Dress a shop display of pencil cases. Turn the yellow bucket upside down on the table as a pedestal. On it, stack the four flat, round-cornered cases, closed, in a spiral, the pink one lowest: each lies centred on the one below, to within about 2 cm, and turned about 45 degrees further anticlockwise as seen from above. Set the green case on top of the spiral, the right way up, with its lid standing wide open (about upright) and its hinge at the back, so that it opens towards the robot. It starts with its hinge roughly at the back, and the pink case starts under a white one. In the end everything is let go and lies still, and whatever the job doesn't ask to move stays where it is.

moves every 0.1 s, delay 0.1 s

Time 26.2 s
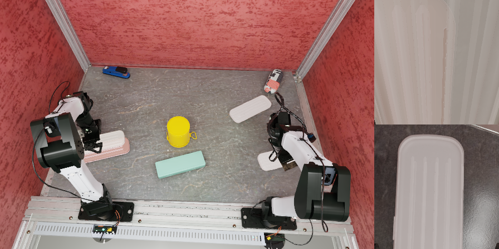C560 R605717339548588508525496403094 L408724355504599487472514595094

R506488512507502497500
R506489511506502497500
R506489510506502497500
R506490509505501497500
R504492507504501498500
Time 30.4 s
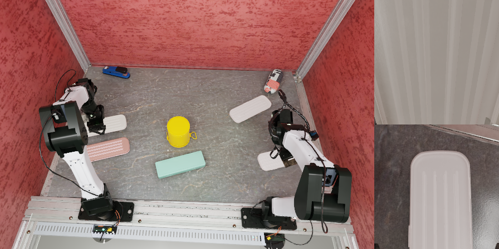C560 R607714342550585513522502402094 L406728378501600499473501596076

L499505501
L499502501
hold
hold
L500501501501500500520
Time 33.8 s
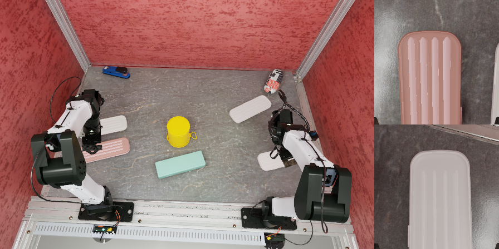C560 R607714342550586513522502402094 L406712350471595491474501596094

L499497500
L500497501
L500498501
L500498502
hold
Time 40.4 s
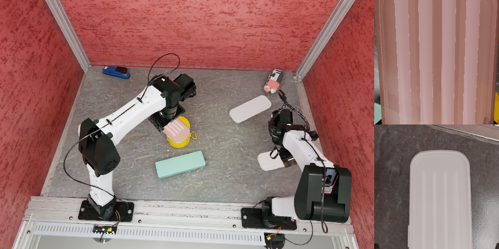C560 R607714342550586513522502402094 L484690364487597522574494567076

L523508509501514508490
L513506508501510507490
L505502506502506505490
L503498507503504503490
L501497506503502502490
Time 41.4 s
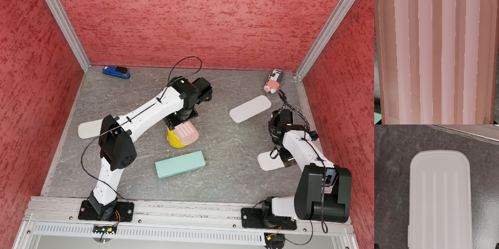C560 R607714342550586513522502402094 L493694365484596524584500555076

L500500501
hold
hold
hold
hold
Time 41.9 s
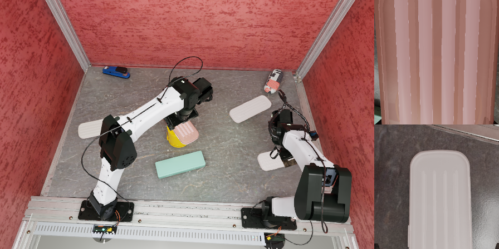C560 R607714342550586513522502402094 L493693366483595525584500554076

hold
hold
hold
hold
hold
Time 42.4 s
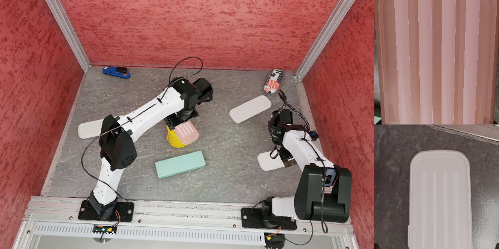C560 R607714342550586513522502402094 L493694366483595525584500554076

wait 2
R501505500499500499500 L500501500
R502510500 L501503500
R503519499499500498500 L501506500
R503525499498500497500 L502507500
R503526501498500496500 L502507501
R504516504500500496500 L503503501
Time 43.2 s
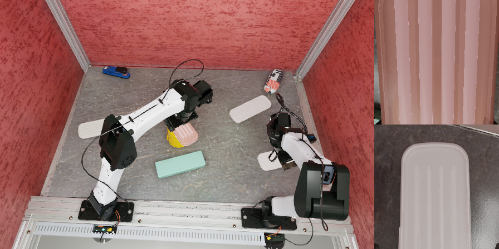C560 R607719341550586511522499402094 L493697366482595524584502554076

R504511505502500496500 L503502501
R504509505502500497500 L502501501
R503512503501500497500 L502502500
R503512503500500497500 L502500501
R503512502500501497500 L502500501
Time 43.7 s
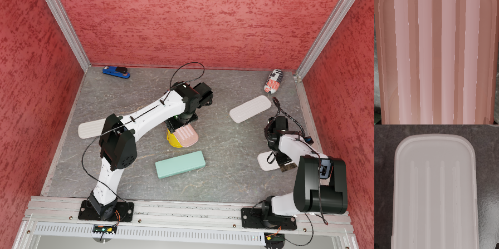C560 R607724341551585511522500402094 L493700366482595524584502554076

R503508503500501497500 L501499501
R503508502500500497500 L501500500
R503509501 L501500500
R503508500
R502506500499500497500
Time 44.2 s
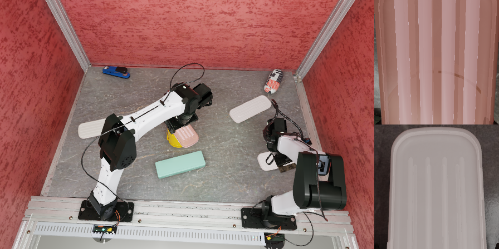C560 R608727341551585512521501402094 L493700366483595525584501554076

R502503501
R502502501
R503502500
R503502500498501498500
R502501500
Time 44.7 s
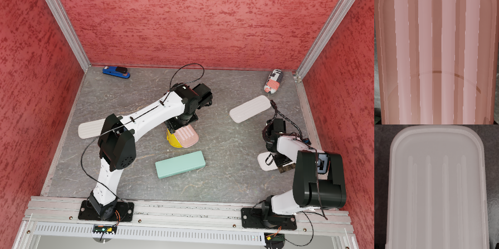C560 R608728342552585512522500402094 L493700366483595525584501554076

hold
R501498502
R501498502
R500498502
R500498502
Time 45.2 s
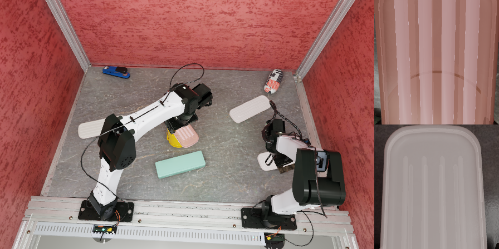C560 R608729341553584510521499402094 L493700366483595525584501554076

hold
hold
hold
hold
hold
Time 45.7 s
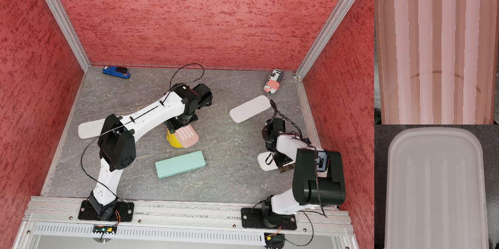C560 R608728342553584510521499402094 L493700366483595525584501554076

hold
R500500500500500500468 L500500500500500500520
R500500500500500500468 L500500500500500500520
R500500500500500500482 L500499499500500500515
R500500500501500500487
R500500500501500500487
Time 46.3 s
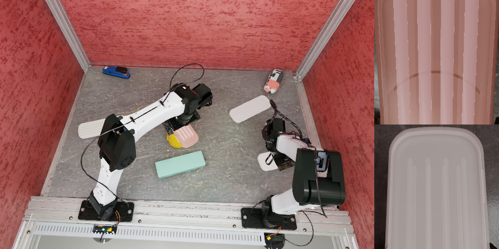C560 R608728341553584510521498402076 L494701366483595525584500554094

R500500500501500500486
R500497500 L499496500
R500493500 L499493500
R500481500 L499486500
R499469501501499500490 L500479500
R494459503501494500490 L500476501500501499500
R490456501500490500490 L498478500
R481460498498482500490 L487479502498509501500
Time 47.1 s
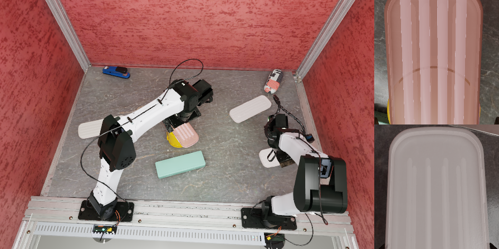C560 R608719343553584513522501403076 L494695366485595527584498554094

R475463497496476499490 L477478505498515501500
R465461499496468500490 L461478510499527500500
R457458502496463500490 L446477515500534499500
R449456505496458500490 L441484518501541499500
R443456506496454500490 L445490521502546499500
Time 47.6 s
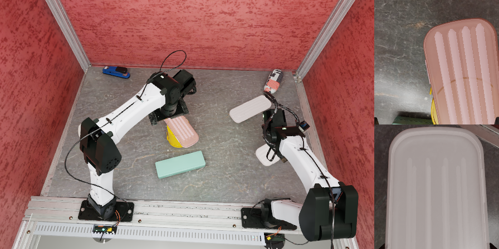C560 R596703345547583531553501415075 L480687368491596526594500535094

R439460506495452500490 L450501521502549499500
R436462505495452500490 L453507520502551499500
R432466506496451500490 L454512520503552499500
R428468507497451500490 L455513519505553498500
R425474509497451500490 L456515517506553498500
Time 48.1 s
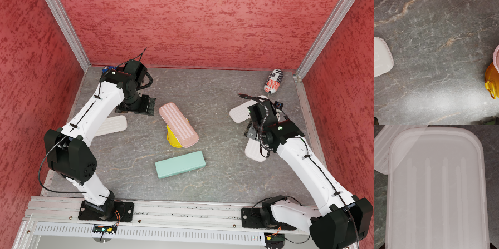C560 R572687350523583550591499459075 L454688373505597524599498486094

R422478510497450500490 L455518516506553498500
R419483511498450501490 L456522515506553497500
R416484511499449502490 L455527514506553497500
R412487513500449503490 L457535512504551497500
R409488514501448504490 L460538510503549498500
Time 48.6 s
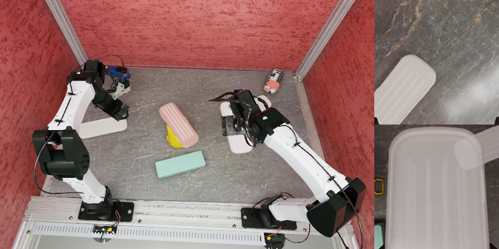C560 R544680355494586551599497516075 L431695377519596519578497437094

R407492514502447505490 L467533509503544497500
R408494513502447506490 L472526509504539497500
R411499511502447506490 L476520509505533497500
R414502509502447507490 L478519507504528496500
R426507505502448507490 L484516505503522496500
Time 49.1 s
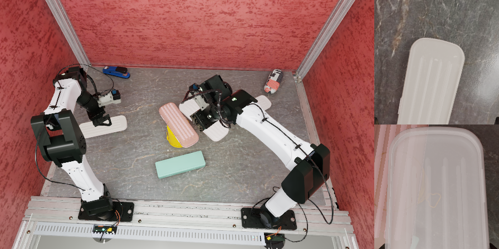C560 R513682363468588536573499568075 L416707379525596509543498410094

R436510502502449508490 L489514505502517496500
R453509498502457508490 L496509504501511496500
R465506495501464508490 L499505504501507496500
R478500492501475507490 L500504504501504495500
R484494492501483507490 L500504504500502495500
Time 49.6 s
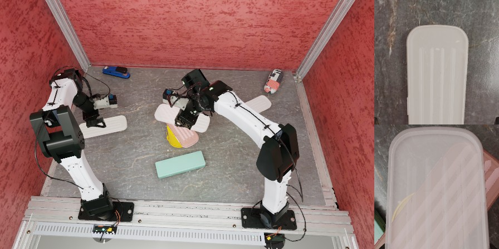C560 R495689367454587516534500594075 L412710379526596507527499404094

R489492493500489506490 L500504504500501495500
R490492495499492506490 L501504504499500495500
R491492496499494506490 L501504503499500496500
R491494496499494506490 L501503501
R493496497499496505490
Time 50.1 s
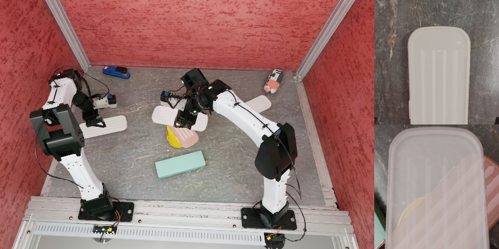C560 R494688365451586513525500597076 L412711380529595506526498403094

R494497499499497504490
R496498501
R498499502
R499499502
hold
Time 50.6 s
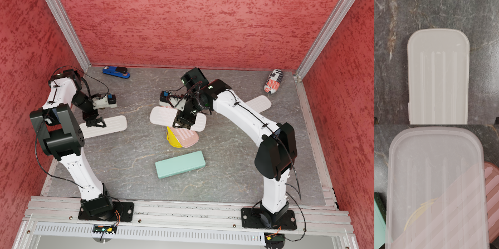C560 R492687365447584510521502598076 L412711380531595506526498403094

hold
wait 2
R500502501 L497504499
R500504501 L494508498
R500509502500502499490 L489517496
R501514502 L486526494
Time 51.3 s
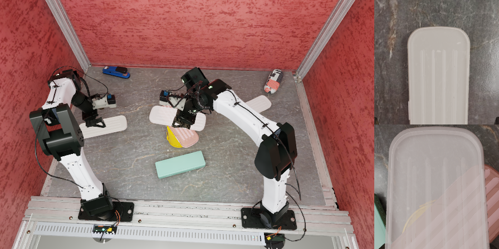C560 R492687365446584511521501598076 L411712380531595506526498404094

R502515501 L490524494
R503518499499502498490 L493526495
R503517499499502498490 L496523498
R503517499499502498490 L496524498
R503513499 L497520498
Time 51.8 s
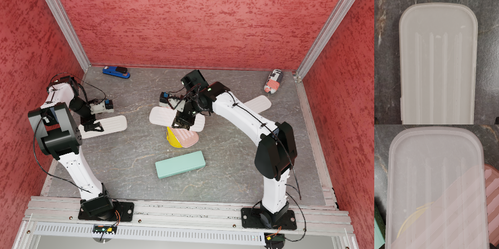C560 R491690366446583511521501598076 L408719379531595506527497404094

R503510499 L498518499
R503510499499502498490 L499516499
R504509498499502498490 L500516498
R504510498499502498490 L500516497
R504510498498502498490 L501515497
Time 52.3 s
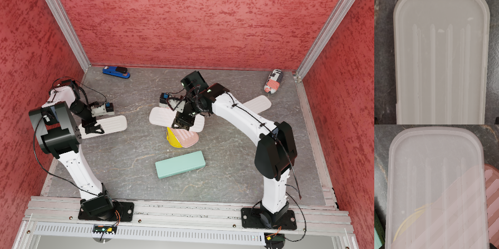C560 R491692366445583512521500598076 L407724379531595506526498404094

R504509498498502498490 L501514497
R504507498498502498490 L501514497
R504507498498502498490 L501511496
R504507498498502498490 L501509496
R504507498498502498490 L501507496
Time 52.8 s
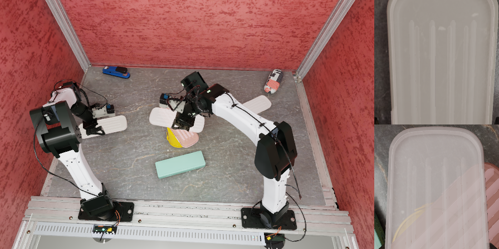C560 R491692366445583512521500598076 L407727379530595507526499403094

R504507498499502498490 L501507496
R504506498 L501507496
R502503499 L501505496
R502501499 L501503498
R503501498
